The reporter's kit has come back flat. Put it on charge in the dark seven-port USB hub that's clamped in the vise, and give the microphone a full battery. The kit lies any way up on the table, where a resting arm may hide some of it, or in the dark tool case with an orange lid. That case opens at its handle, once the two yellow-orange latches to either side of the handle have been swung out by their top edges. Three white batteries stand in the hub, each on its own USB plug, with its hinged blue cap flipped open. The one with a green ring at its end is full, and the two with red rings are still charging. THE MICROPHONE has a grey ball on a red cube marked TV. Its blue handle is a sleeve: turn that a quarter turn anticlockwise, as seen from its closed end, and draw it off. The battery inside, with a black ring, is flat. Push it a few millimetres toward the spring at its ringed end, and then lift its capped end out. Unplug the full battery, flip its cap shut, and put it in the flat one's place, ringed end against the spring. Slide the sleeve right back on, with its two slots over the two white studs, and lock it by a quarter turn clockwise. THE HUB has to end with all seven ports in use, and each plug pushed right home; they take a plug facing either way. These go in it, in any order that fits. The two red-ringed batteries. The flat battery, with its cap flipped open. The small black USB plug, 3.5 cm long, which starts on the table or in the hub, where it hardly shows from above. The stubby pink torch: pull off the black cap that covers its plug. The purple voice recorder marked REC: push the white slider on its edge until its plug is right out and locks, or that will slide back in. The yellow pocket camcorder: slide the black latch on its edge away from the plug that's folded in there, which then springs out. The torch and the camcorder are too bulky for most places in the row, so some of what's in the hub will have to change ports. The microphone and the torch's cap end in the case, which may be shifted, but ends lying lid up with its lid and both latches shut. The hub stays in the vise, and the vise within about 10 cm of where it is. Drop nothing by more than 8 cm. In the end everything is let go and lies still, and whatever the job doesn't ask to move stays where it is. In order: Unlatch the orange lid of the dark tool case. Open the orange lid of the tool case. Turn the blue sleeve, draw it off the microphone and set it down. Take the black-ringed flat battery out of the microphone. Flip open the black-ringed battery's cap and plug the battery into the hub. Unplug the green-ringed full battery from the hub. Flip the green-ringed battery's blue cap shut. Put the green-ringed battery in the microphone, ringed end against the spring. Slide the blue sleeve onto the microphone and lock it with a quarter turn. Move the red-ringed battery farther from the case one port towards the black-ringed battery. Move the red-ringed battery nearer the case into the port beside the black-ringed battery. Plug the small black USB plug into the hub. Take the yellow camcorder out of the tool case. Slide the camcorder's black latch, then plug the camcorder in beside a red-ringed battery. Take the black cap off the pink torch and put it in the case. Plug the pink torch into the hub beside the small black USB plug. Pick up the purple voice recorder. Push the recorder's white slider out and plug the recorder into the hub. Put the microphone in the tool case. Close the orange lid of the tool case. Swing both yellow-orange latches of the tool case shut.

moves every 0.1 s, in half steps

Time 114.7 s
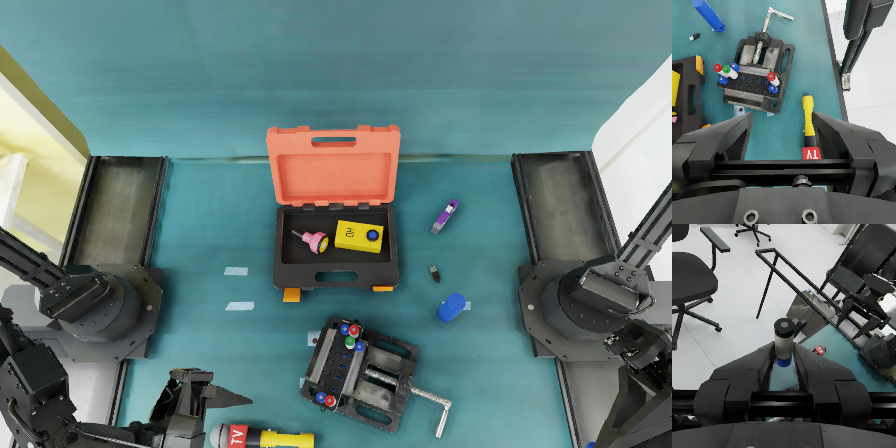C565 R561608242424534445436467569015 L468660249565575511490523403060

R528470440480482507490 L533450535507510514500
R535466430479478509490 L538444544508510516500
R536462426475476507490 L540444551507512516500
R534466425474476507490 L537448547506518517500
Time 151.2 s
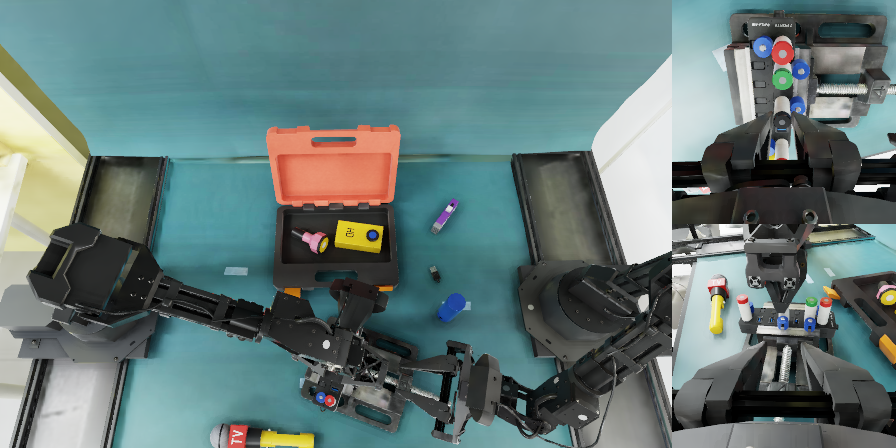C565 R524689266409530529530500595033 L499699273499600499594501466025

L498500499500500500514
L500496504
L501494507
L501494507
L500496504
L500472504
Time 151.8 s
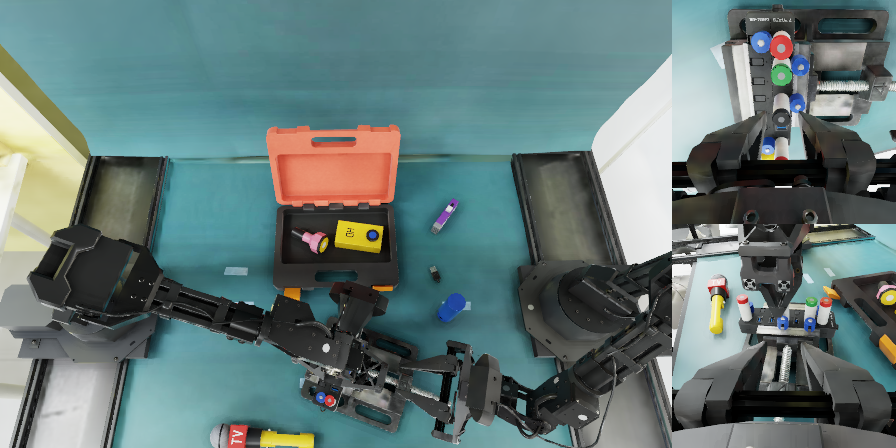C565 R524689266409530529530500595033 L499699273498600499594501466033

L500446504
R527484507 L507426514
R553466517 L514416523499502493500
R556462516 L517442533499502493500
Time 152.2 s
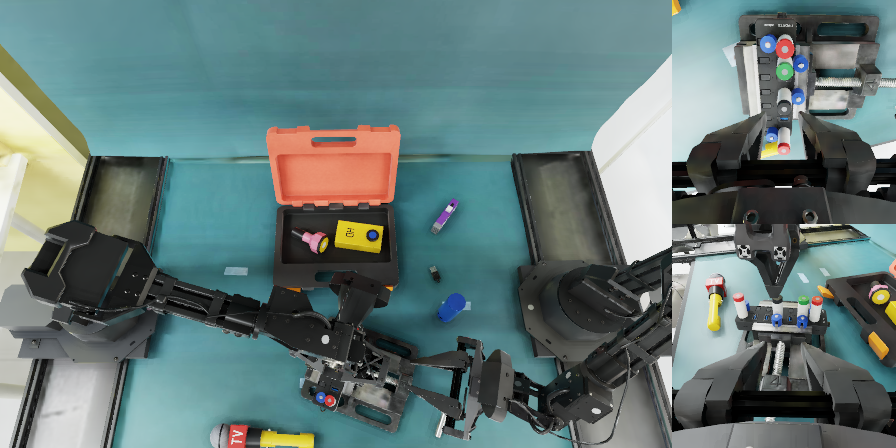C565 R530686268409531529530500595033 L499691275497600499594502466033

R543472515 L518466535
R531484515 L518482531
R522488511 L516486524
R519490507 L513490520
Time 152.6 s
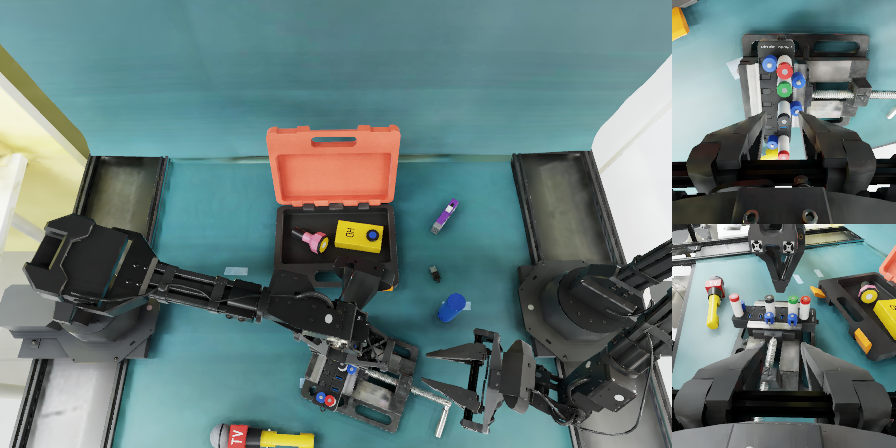C565 R535683270409531529530500595033 L501689280498600499594501466033

R517492507 L513490516501504498500
R517492507 L513492516
R516492509 L510498517
R515492506 L511502515
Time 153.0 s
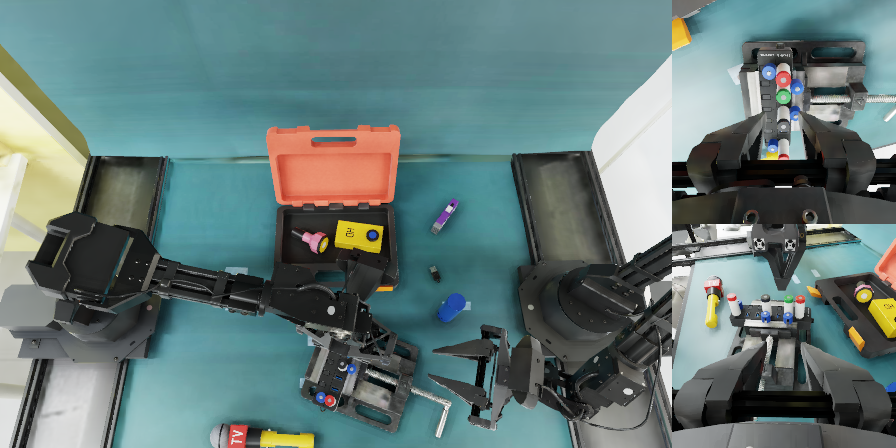C565 R537682271409531529530501595033 L502688282499600499594501465033

R509496504 L509500510
R504498500 L507500505
L507500503
L506500502
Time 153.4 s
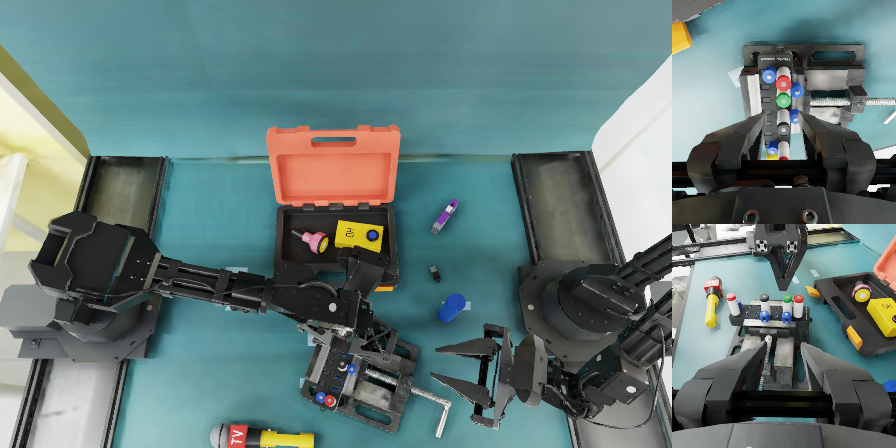C565 R538681271409531529530501595033 L502688283499600499594501465033

L506498502
L506498502
L503500503
hold
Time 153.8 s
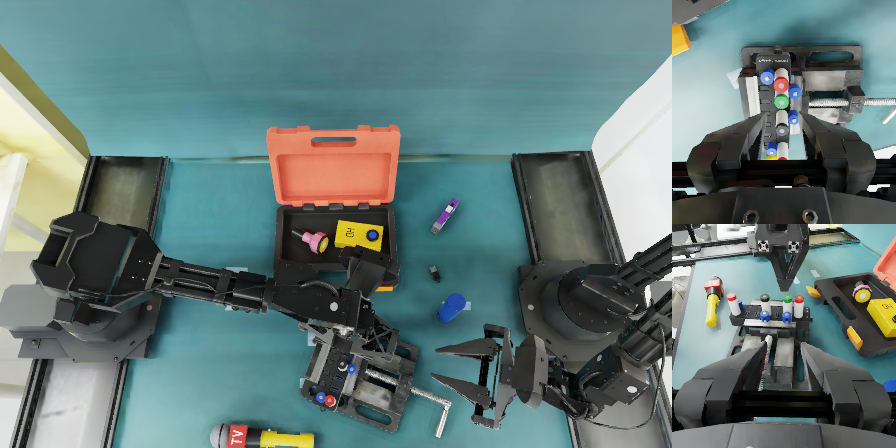C565 R538681271409530529530501595033 L503688283499600499593501464033

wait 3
L500512500
L500526504
L499536504
L497536503
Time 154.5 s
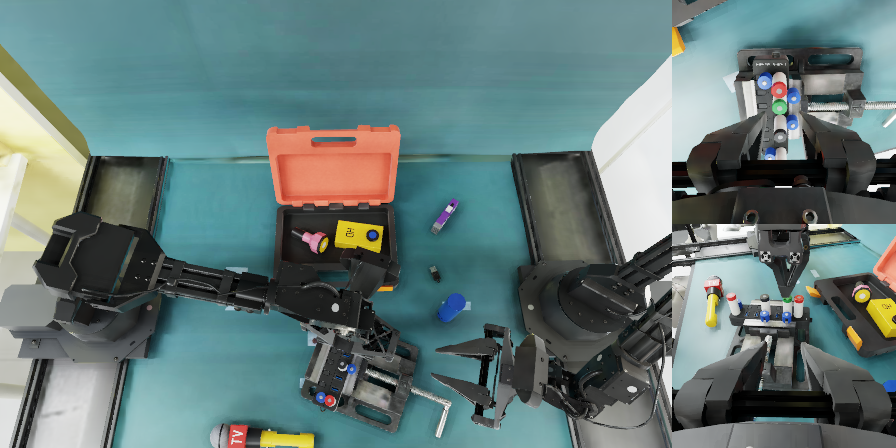C565 R538681271409530529530500595033 L503691284500600499593500464033

L495532502
L494522500
L496518500
L496522500
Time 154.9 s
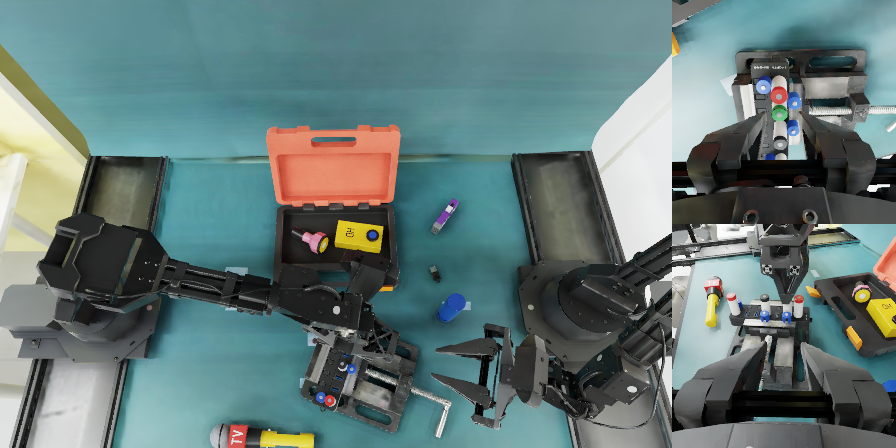C565 R538681271409530529530500595033 L504694284500600499593500464033

L496524500
L494524500
L494522500
L494518500
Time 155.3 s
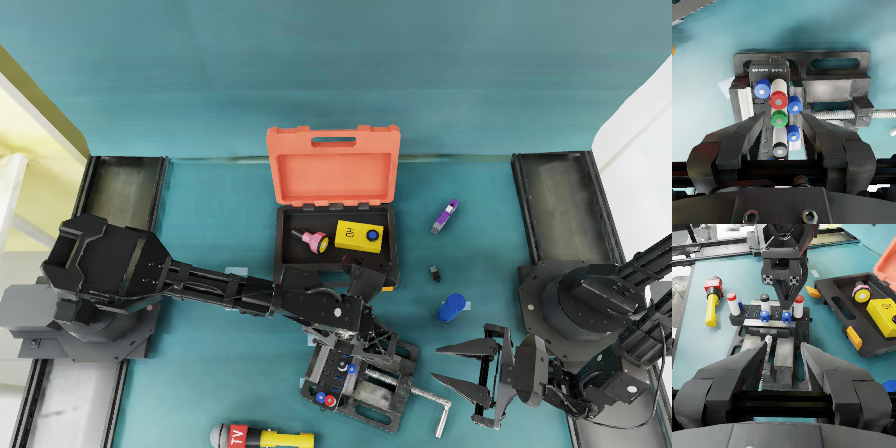C565 R538681271409530529530500595033 L504697284500600499593500464033

L494510500
L494508500
L494508500
L494508500
L496504500
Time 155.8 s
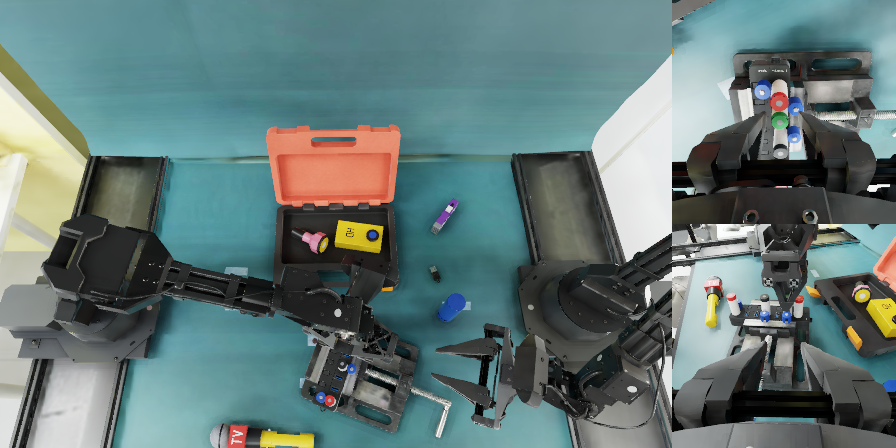C565 R538681271409530529530500595033 L503698284500600499593500464033

L496504500
L497504501
hold
hold
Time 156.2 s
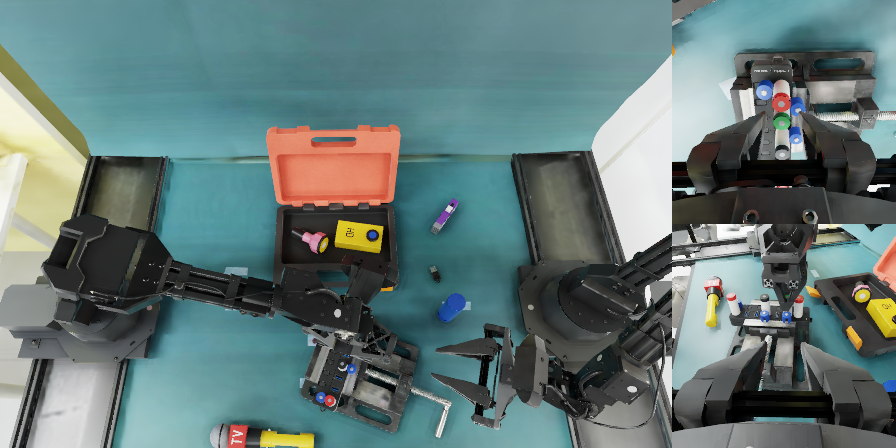C565 R538681271409530529530500595033 L503698284499600499593501464033

L500500500497500501466
L498500499497500501466
L500500500498500499480
L499500502500500500484
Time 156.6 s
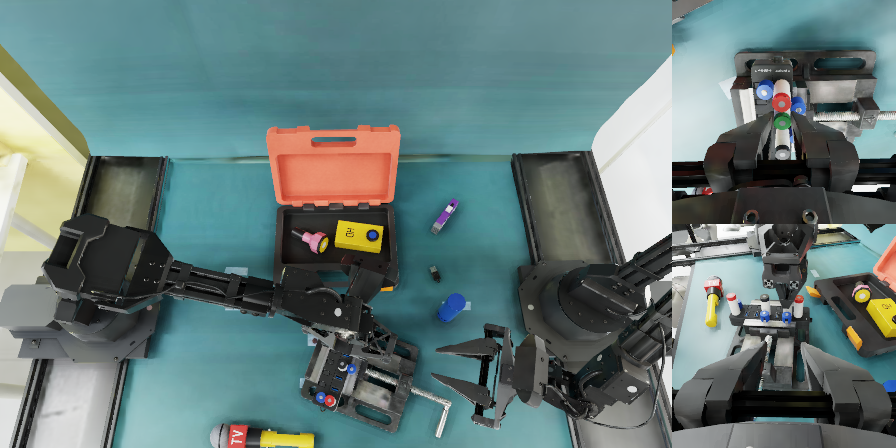C565 R538681271409530529530500595033 L503698284499600498593501464017

L500498500500500500484
L500500500500500500484
L503494499501500498490
L506484500500500496490
L506476500
L507470499500500496490
L510464497499500493490
L510458497499500493490
L505454498500500496490
L502450501499500497490
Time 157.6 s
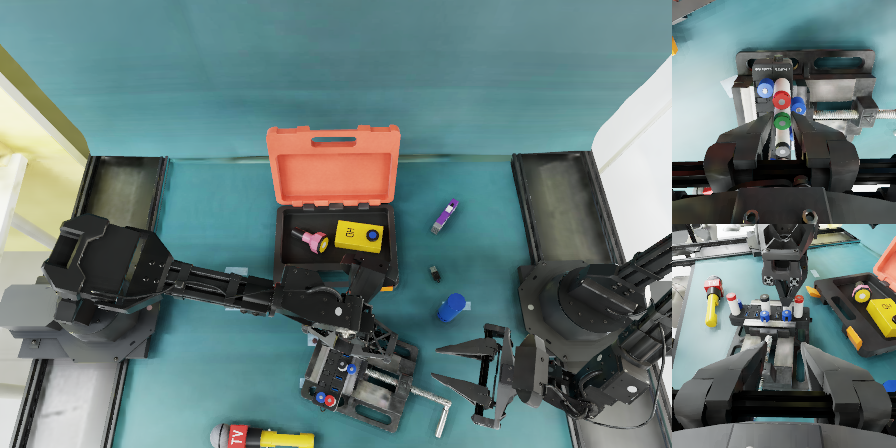C565 R538681271409530529530500595033 L503697284498600498593501464017

L500442500
L500436500499500497490
L501428498
L505424498
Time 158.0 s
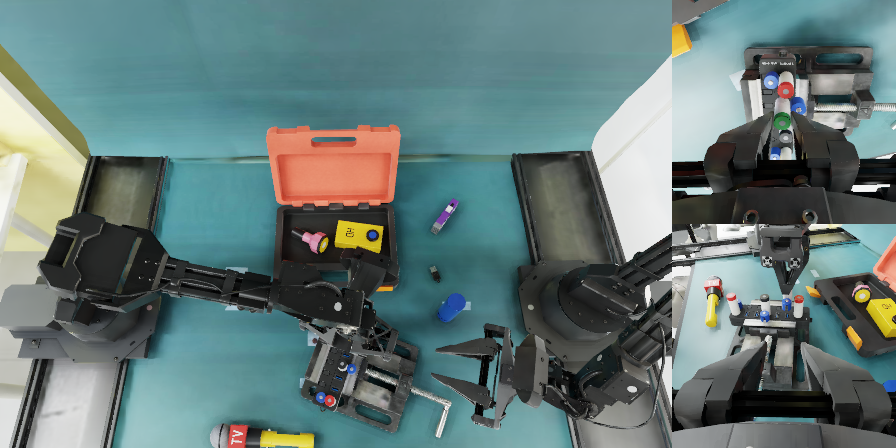C565 R538681271409530529530500595033 L502690284496600499593504464017

L505440498499500493490
L506458496499502493490
L507468499499500493490
L506472496499500493490
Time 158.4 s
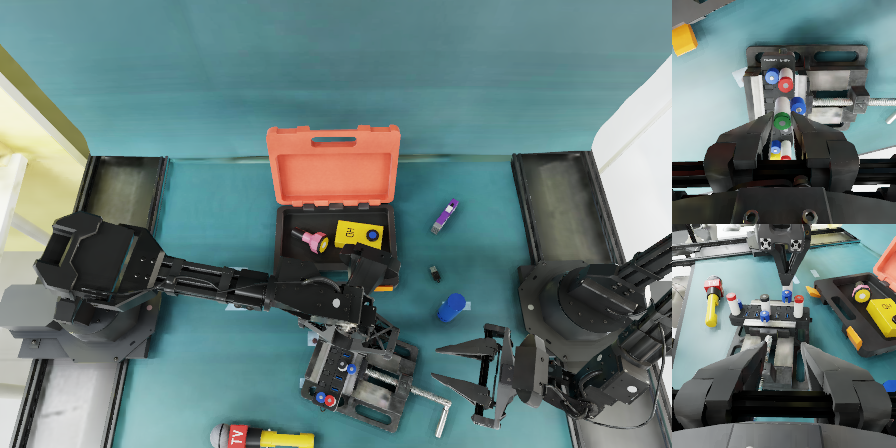C565 R538681271409530529530500595033 L502687284496600499593503464017

L507472499499500493490
L506474496499500493490
L503480497
L503486499
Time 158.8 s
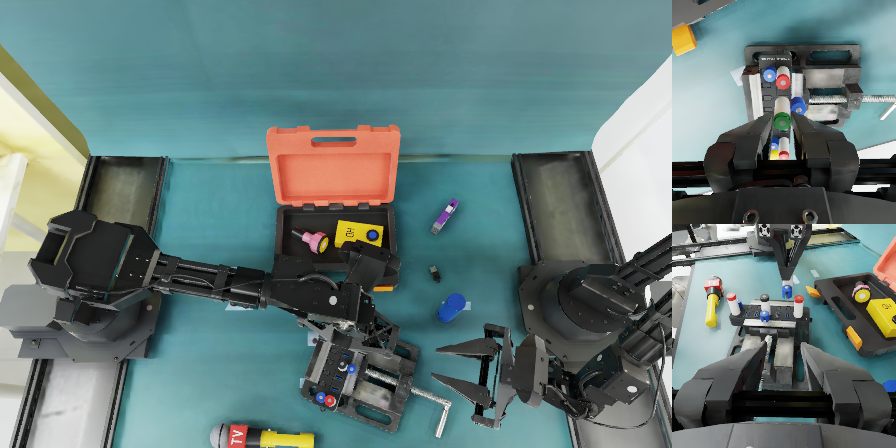C565 R538681271409530529530500595033 L502684284498600498593501464017

L503494499
L501498498
hold
hold
hold
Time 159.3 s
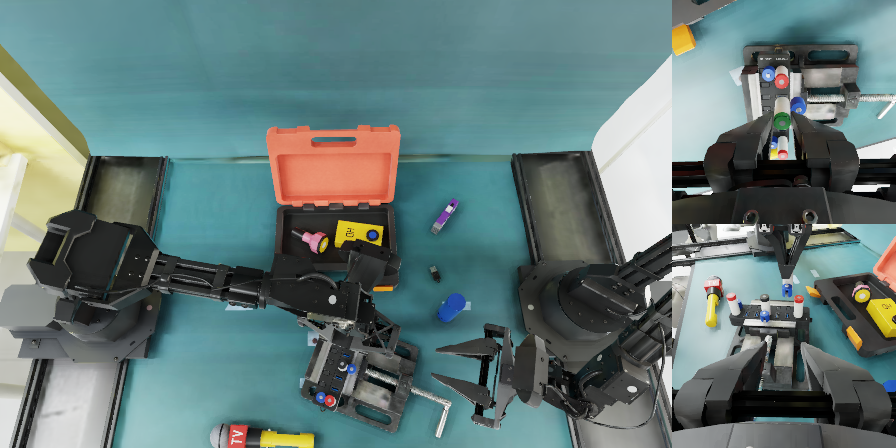C565 R538681271409530529530500595033 L503684284499600498593500464017

R500500500500500500474 L510474506500502496490
R500500500500500500474 L523446513498504488490
R500500500500500500486 L524442516499506487490
R483484521509504506500 L530448527499506482490
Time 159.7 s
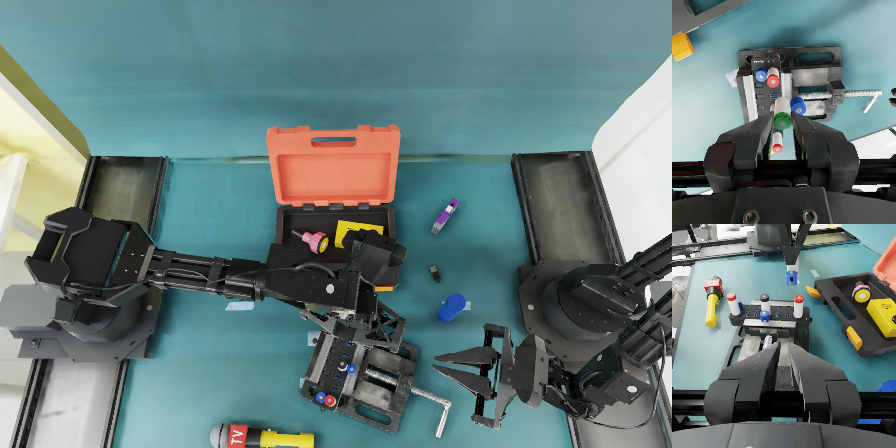C565 R538681271409530528530500595006 L506676285505600497592495462017

R468472541517508511500 L536456529498506478490
R461468553521512513500 L536462529498506478490
R464470552515514510500 L531480525499506480490
R470476542510514508500 L524496521500504485490
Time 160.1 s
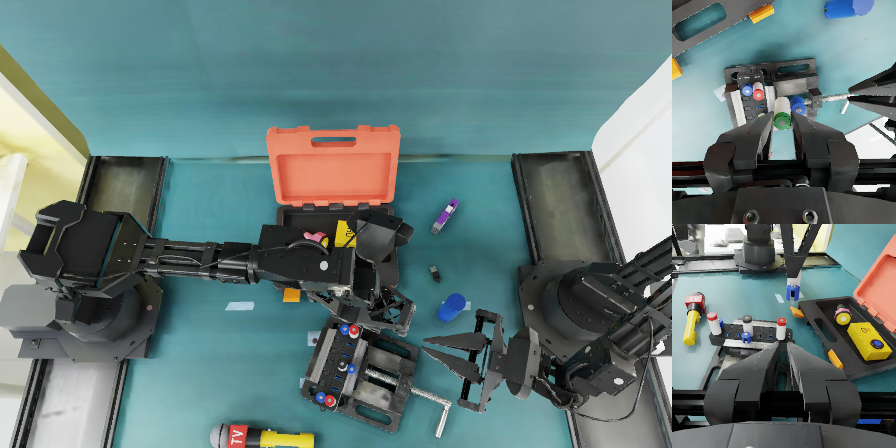C565 R533677279409521536535492593006 L511671290517598496590483459016

R476480533506512507500 L519506516499504487490
R479482526504510506500 L512512513499504491490
R480484522504508506500 L510512513500504494490
R482486519502508505500 L506512511501502496490
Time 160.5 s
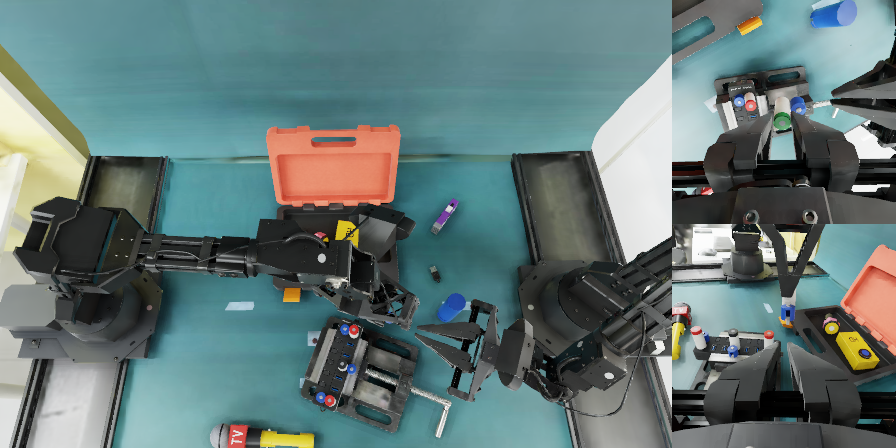C565 R531674283410517540539490591006 L514671292523597495588477457016

R485488516503508503500 L504512510501502496490
R485490516503508503500 L505512509
R485490516503508503500 L506510511500502496490
R484490517500506504500 L504510510
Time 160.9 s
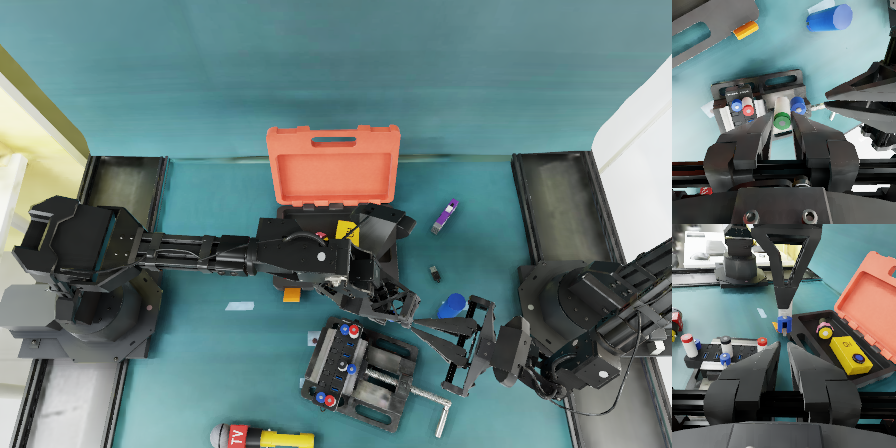C565 R529673285411515543542489590006 L515672292525597495587475457016

R487492512500506504500 L503510510
R491494507 L500508506
R492496503 L499508504
R493496501 L499506504
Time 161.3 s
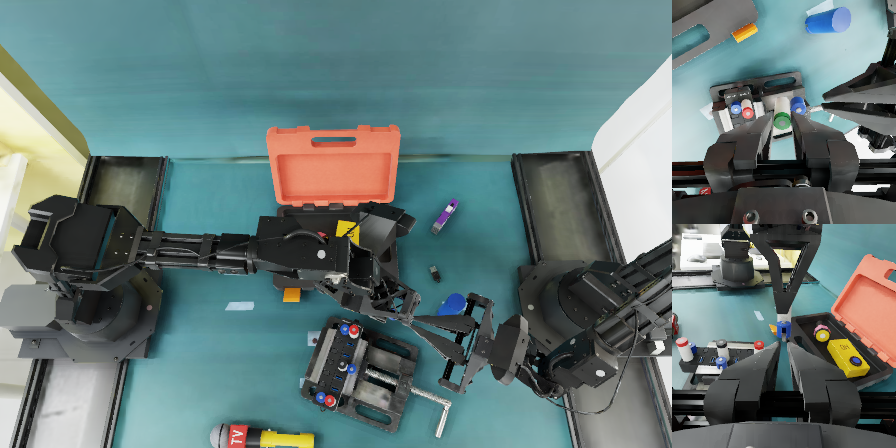C565 R529672286412514544543489590006 L516672293526596495586474457016

R493496501 L499506504
R493496501 L499506504
R494498504 L500506500
R499500504
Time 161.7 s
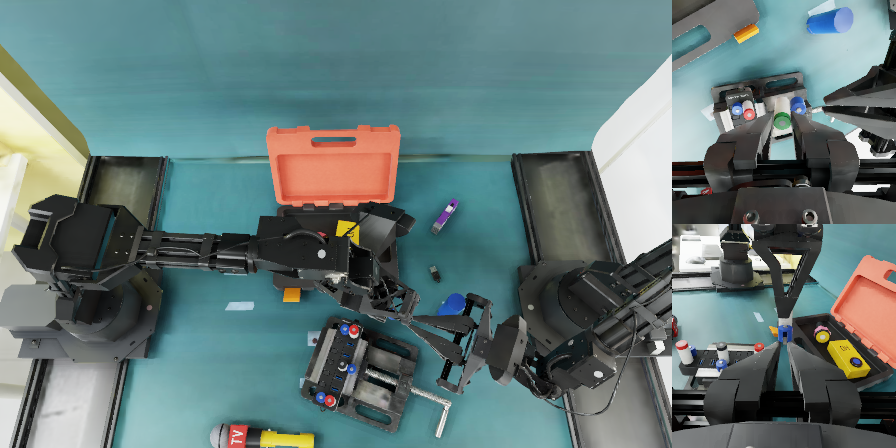C565 R528672286412514545544489589006 L515673293526597495586475456017

hold
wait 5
R478484506
R457468515
R454474518
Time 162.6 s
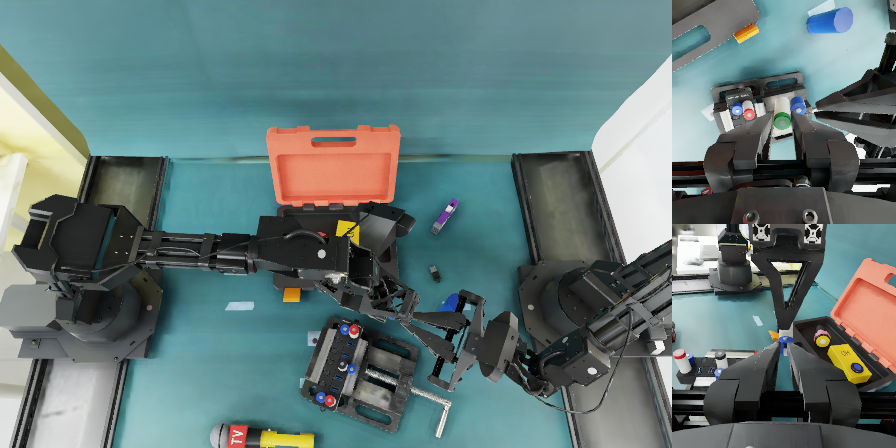C565 R524670288412514546545489589006 L515673293526597495586475456017

R463488517
R482502508
R495512502
R506516496
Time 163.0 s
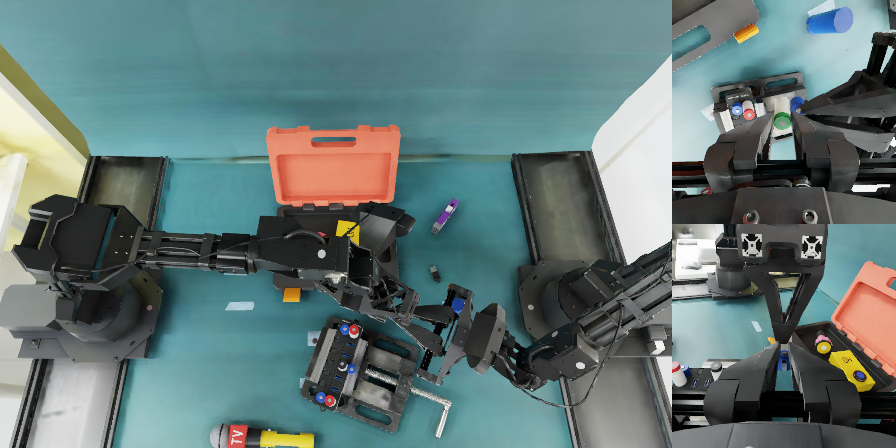C565 R520669289412514546545491589006 L515673293526597495586475456017

R511518494
R517526496
R519536495504496495500
R517546494502496494500
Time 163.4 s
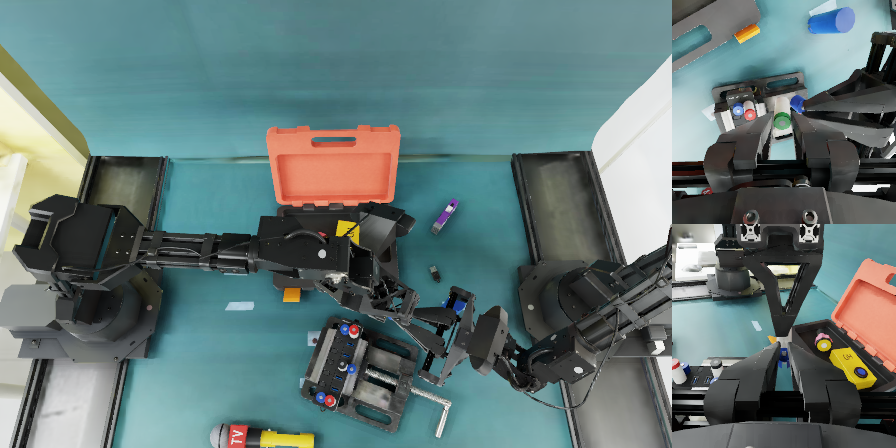C565 R522672289412512546546492589006 L515673294525597495587476456017

R516552498502498494500
R510552502503498493500 L501494498
R507546505505498493500 L503492497
R501532509 L503492499
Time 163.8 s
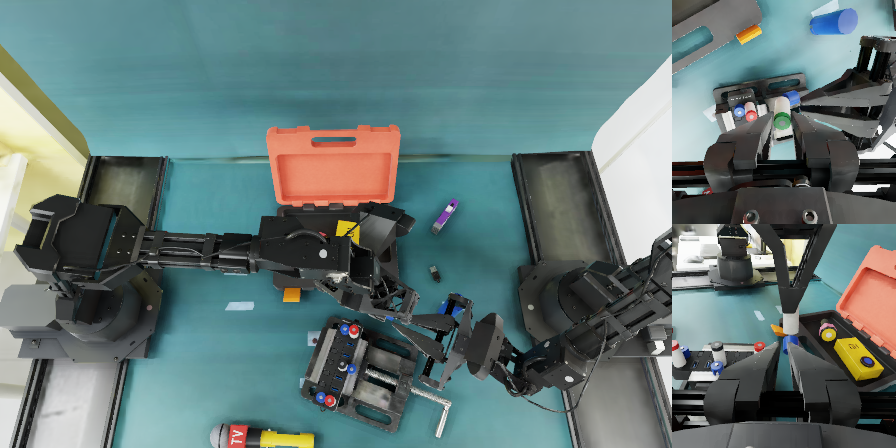C565 R522679288412513545544491589006 L515674294525597495587476457017

R497524514 L501492498
R491518518 L499496497
R485512520 L499496497
R484504519502502501500 L500502496
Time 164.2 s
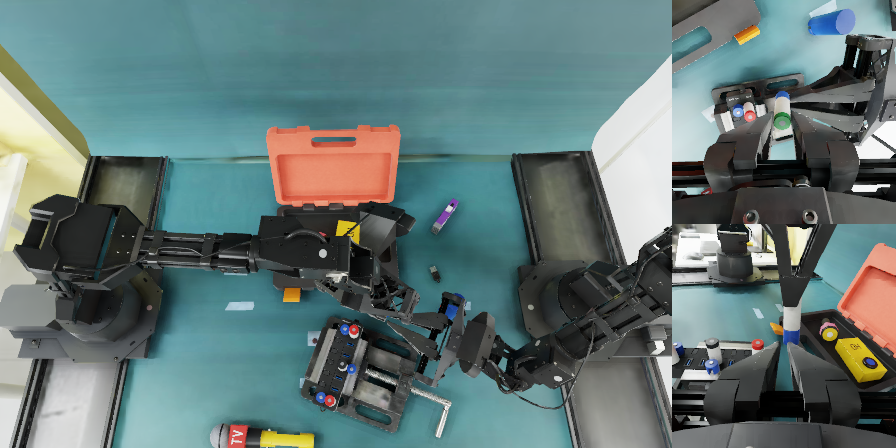C565 R520681289411513544543490590006 L515674294525597495587475457017

R483496515 L500508494
R486494514499502504500 L499508491499502502490
R490494515 L494512487
R493498517 L495512485
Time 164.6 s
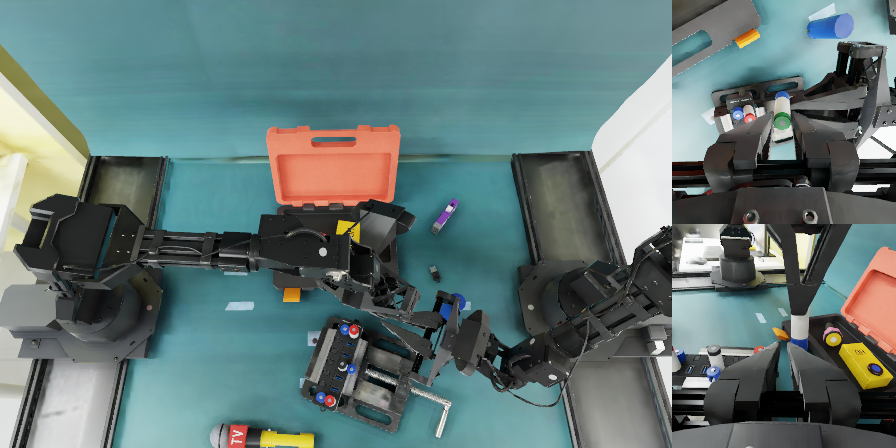C565 R518680289411512543542491590006 L516673295526596496587475457017

R496500516 L495512485
R498500516 L495512485
R500500517 L495512485
R503506514 L494508487
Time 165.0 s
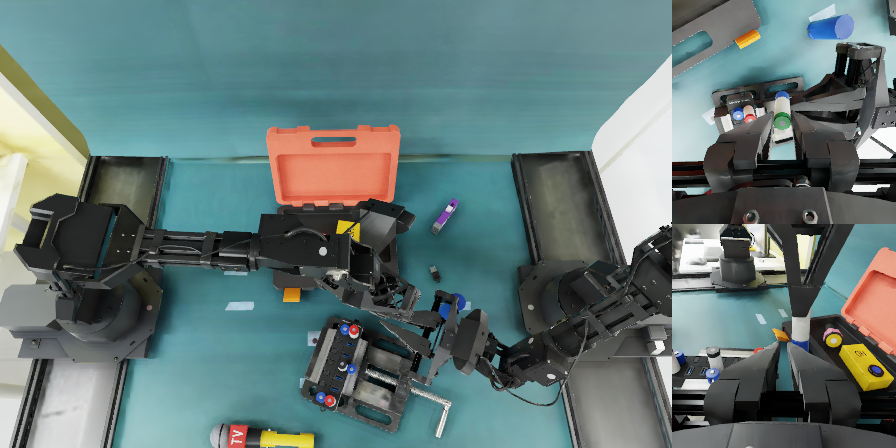C565 R517680290411512543542491590005 L516673295526596496587475457017

R506512513501504496500 L494504487499502502490
R509516510502504494500 L496498490
R511518509500504494500 L495496491
R514520508 L496496490
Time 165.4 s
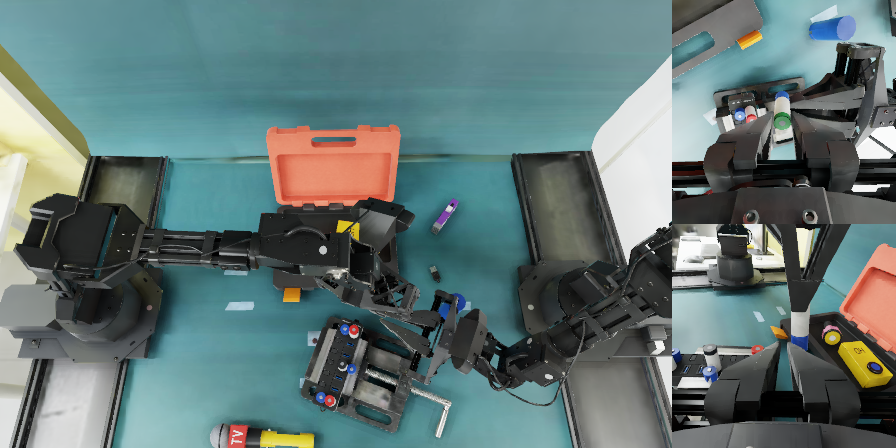C565 R518682290411513544543491590005 L516674296526597496587475457017

R515522506 L497496486
R514518503 L499496487
R514514503 L499494487
R512510503 L499496487
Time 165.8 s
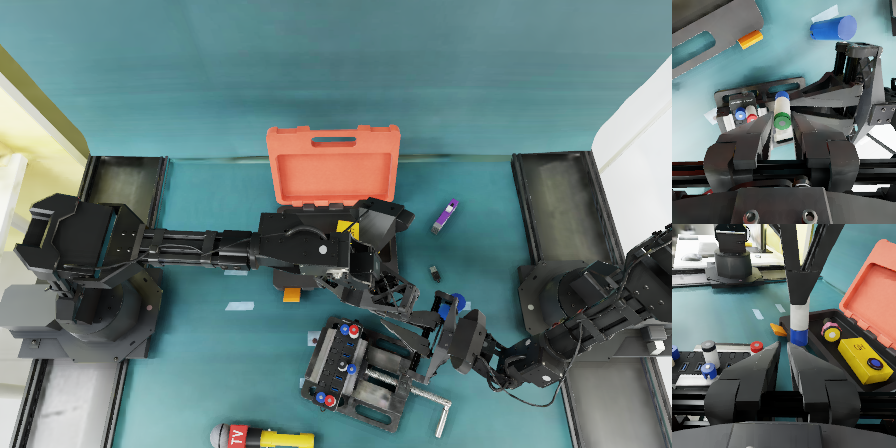C565 R518683291412513545544491589005 L515673295525597496587475457017

R512508503 L499496487
R511506500 L499498493
R510506497 L500498511
R506502496 L502498522
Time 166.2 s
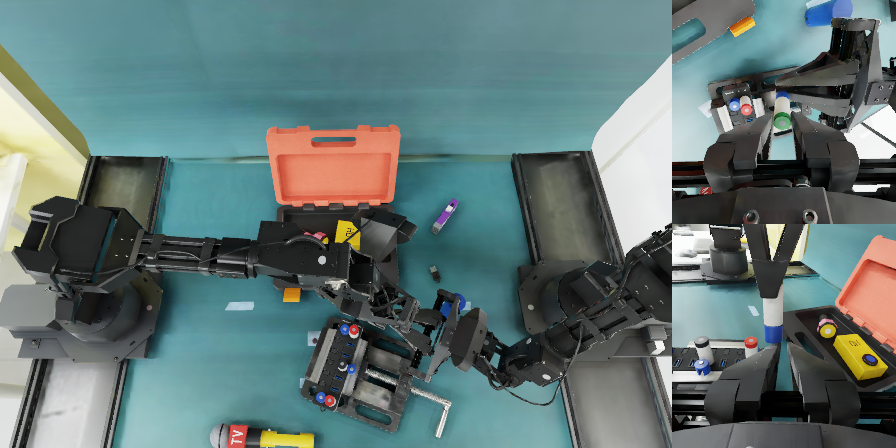C565 R519684292412514546545490589005 L515673291525597494586475455017

R504502495 L501500520
R502500494 L500498515
R500500494 L500500506
R500498496
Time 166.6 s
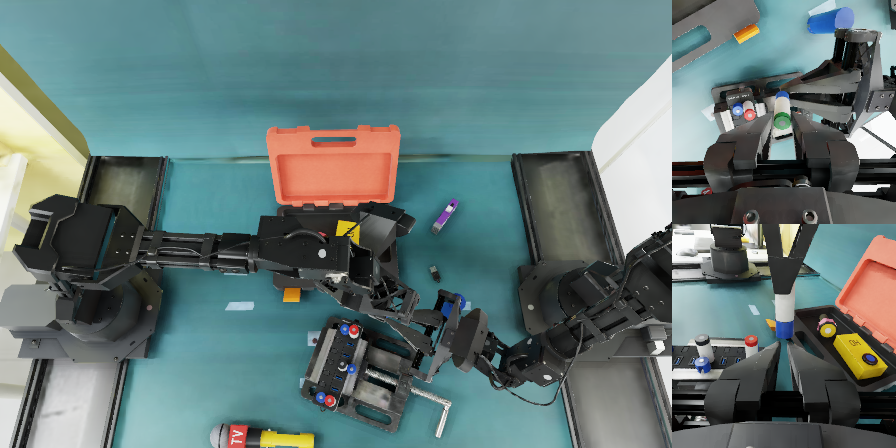C565 R520684291412514546545490589005 L515673294525597495586475456017

hold
hold
hold
R501500498496500490526
R501502498490500481526
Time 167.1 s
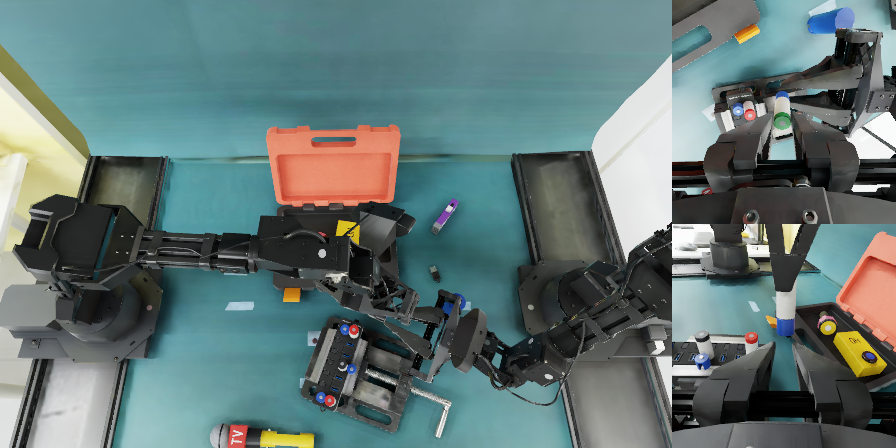C565 R520685291413518545544488589023 L515673294525597495586475456017

R499498497486502477515
R496496499484504476500
R486476503488504487500
R475456507491504496500
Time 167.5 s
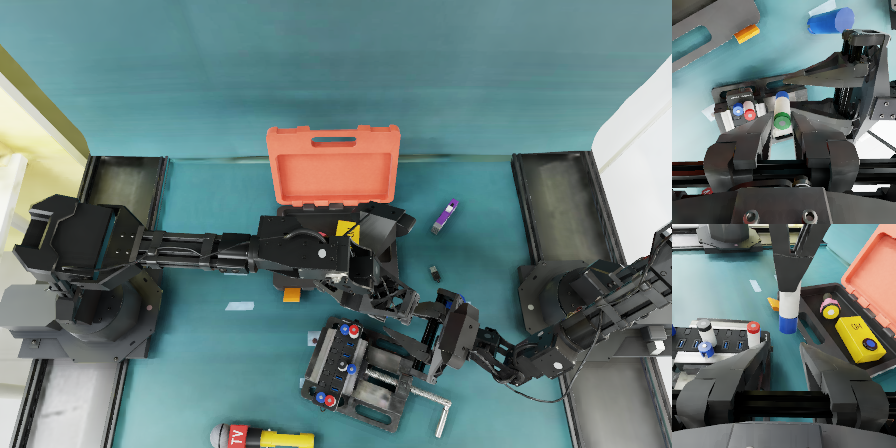C565 R520684291416532544542487590031 L515673294525597495586475456017

R470444510495504502500
R468440509497502503500
R476456505
R483472504496502505500
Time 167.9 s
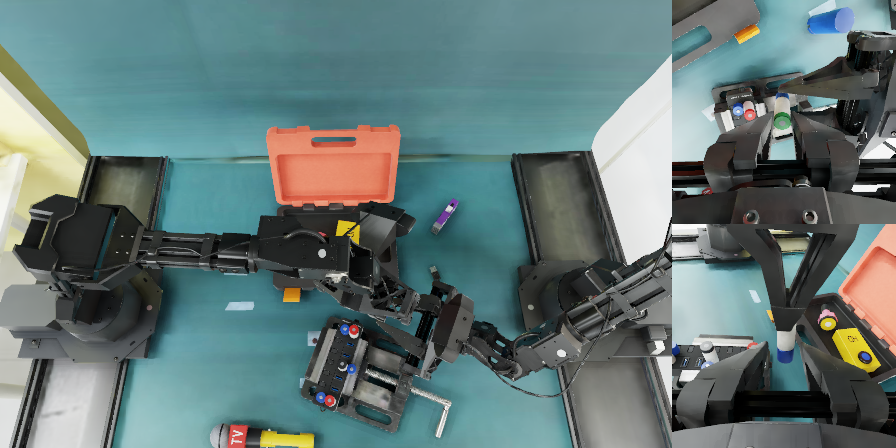C565 R517678292417533544543487590031 L515673294525597495586475456017

R490482503
R490486504
R490486504
R490486503
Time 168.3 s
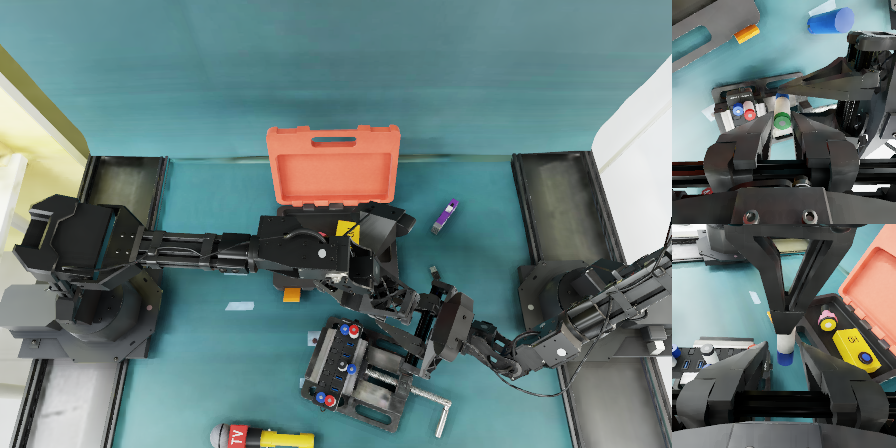C565 R517677292417533545543488589031 L515673294525597495586475456017

R492488503
R496494500
R497496501
hold
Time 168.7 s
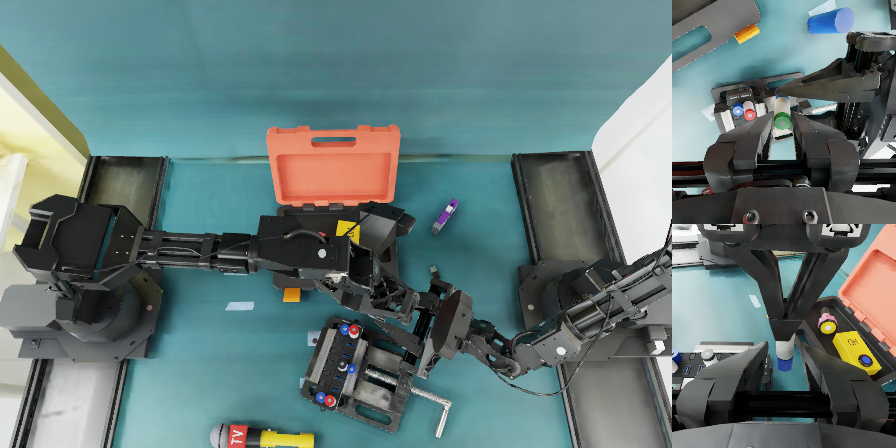C565 R516676292417532545544489589031 L515673294525597495586475456017

hold
hold
R499498497500500500469
R501500498500500500469
R500500500498500499482
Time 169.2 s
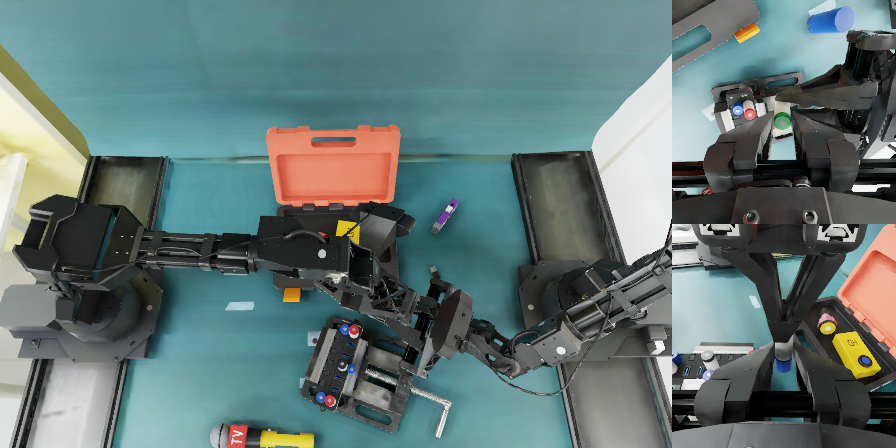C565 R516676292417532545544489589015 L515673293525597495586475456017

R501502498500500500486
R501500498500500500486
R500502500500500500486
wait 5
L501500503501500498520
L500500500501500498520
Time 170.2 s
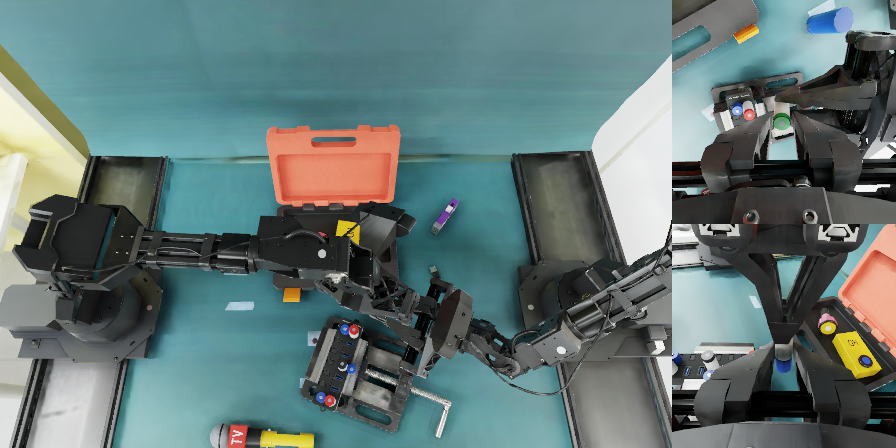C565 R516676292417532545544489589015 L516673293526596495586474456026

L500500500501500498515
L494506500
L493508501
L496506500
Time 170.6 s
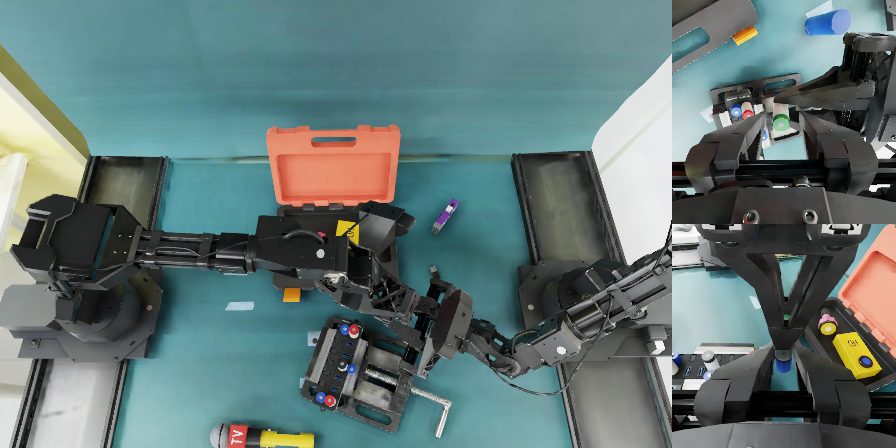C565 R516675292416532545544489589015 L516673294527596495586474456035

hold
L488470502
L480438503
L476444490504502500500
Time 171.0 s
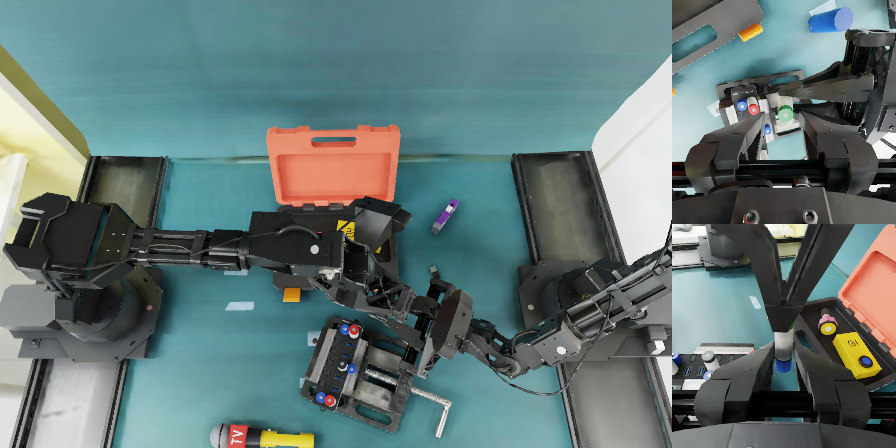C565 R516675292416532545544489589015 L513668294525597496586475456035

L480466479507502499500
L483490472509504499500
L484500470508504501500
L487502480506504502500
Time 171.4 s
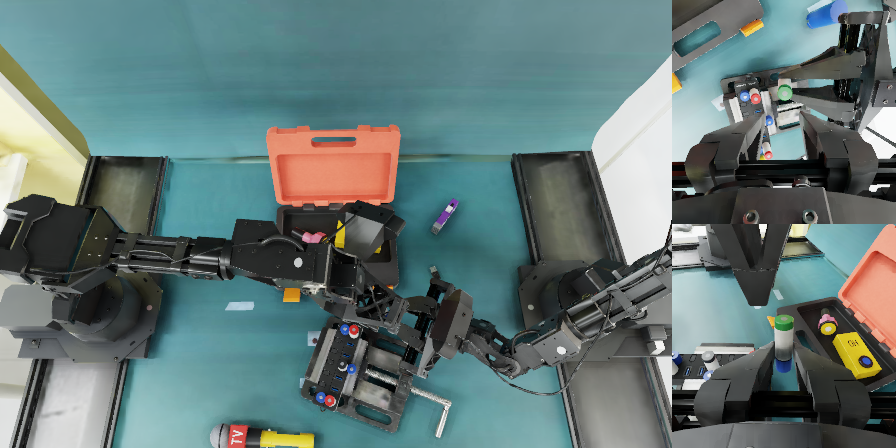C565 R516675292416532545544489589015 L510665290526596500585477453035

L487502484506502502500
L488504487
L487504484506502502500
L489504485506502500500
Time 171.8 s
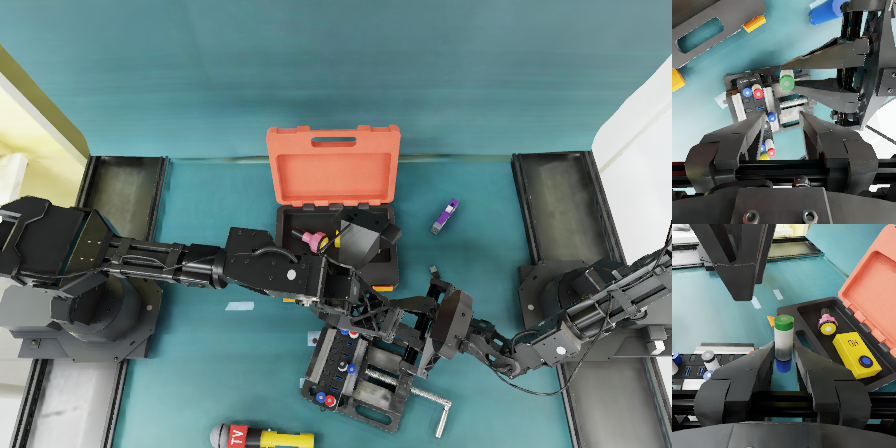C565 R516676292416532545544489589015 L508665288526597502585478452035

L493504486
L497504492
L499506497
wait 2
L501504498
L501504498
L499504497
L499504497
L499504497
hold
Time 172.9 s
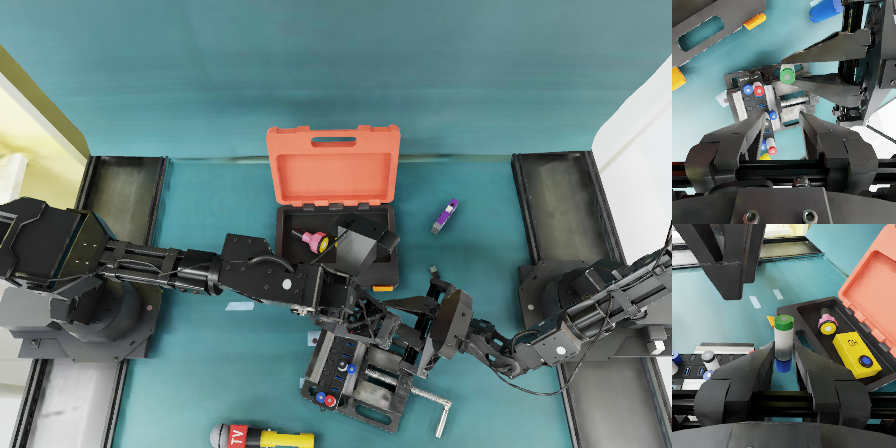C565 R516676292417532545544489589015 L507665287526597504585479451035

L484508476509506499527
L466516456516510498527
L453518434521514496515
L466508452515512495500
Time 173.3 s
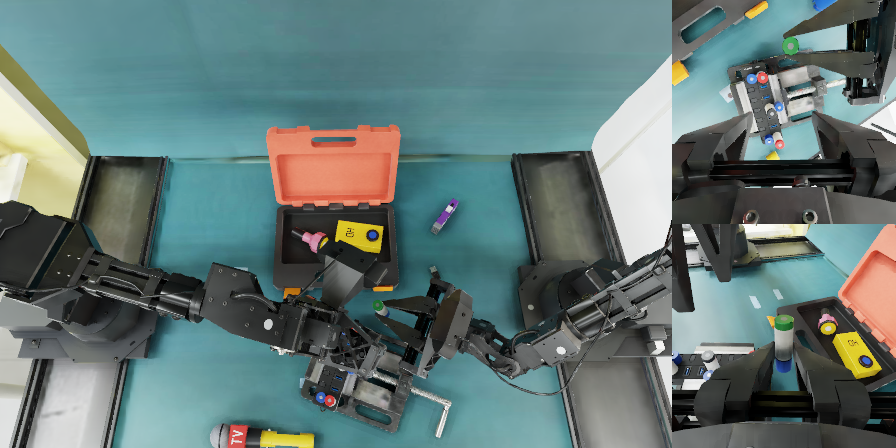C565 R516676292417532545544489589015 L502668279527596511582483445061

L465510458516512493500
L460514465518514492500
L452520453521518491500
L449522440522524489500
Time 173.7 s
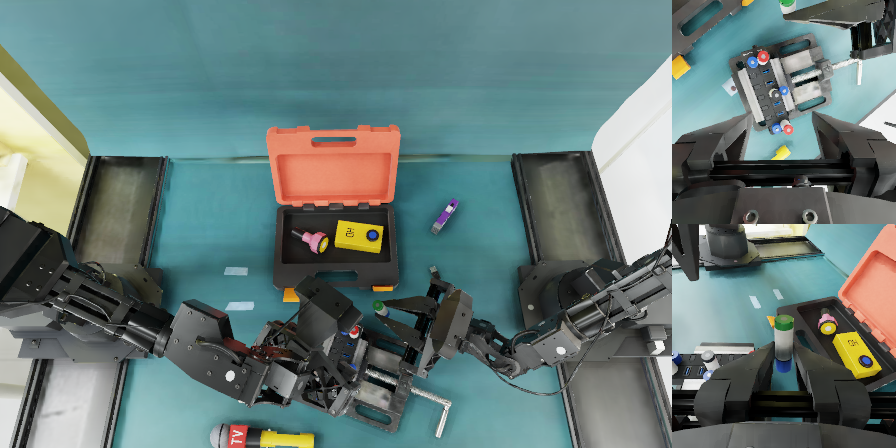C565 R516676292417532545544489589015 L495671271532593518576486437061

L447526444522524489500
L453524455518522488500
L452526459518524488500
L449530462518528488500
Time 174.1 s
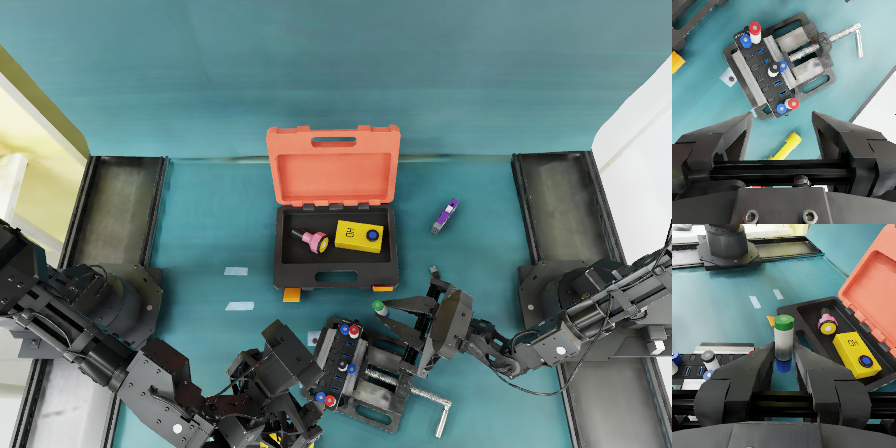C565 R516676292417532545544489589015 L486675262542588523565488425061

L454528464515526491500
L452530463513528490500
L450534465513530488500
L456530471513526490500
